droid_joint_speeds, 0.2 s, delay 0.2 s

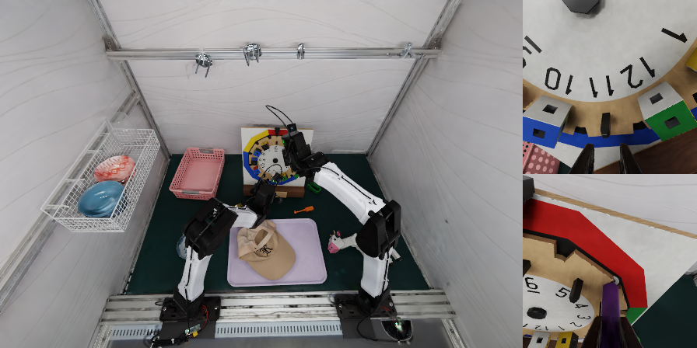R joints 38 112 110 -33 37 4, 500 -87 290, 87 -12 -48, 1 -97 26, 16. L joints -38 120 64 40 -37 31, 477 46 117, 97 -2 -24, -17 -78 -61, 19. Camera -121 64 881, 64 -1 -77, -2 -100 0

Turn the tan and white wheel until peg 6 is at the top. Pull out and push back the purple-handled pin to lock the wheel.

[0.00, -0.02, 0.00, -0.02, -0.01, -0.01, 0.98, 0.00, -0.02, -0.02, 0.00, -0.01, 0.00, 0.78]
